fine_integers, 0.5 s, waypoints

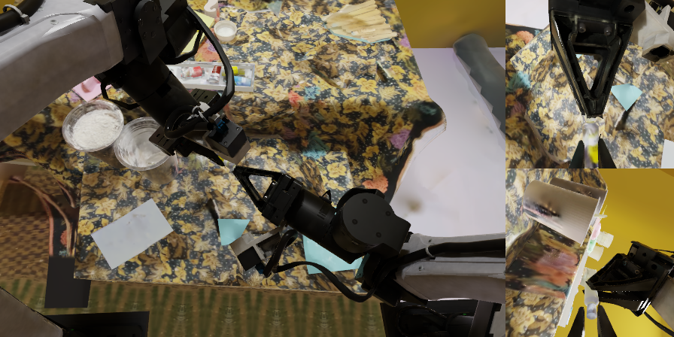R 242 39 140, 58 81 -4, -29 25 92, 9. L 269 74 146, -30 -51 -81, -78 62 -10, 10. Camera 71 40 562, 39 -3 -92, -3 -100 2
24220,3931,13978,2198,18693,15795,937,26930,7426,14601,10759,-23418,4802,984

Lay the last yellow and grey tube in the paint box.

24424,3990,14268,1859,18498,15486,408,26767,7197,15033,11396,-23457,4413,564
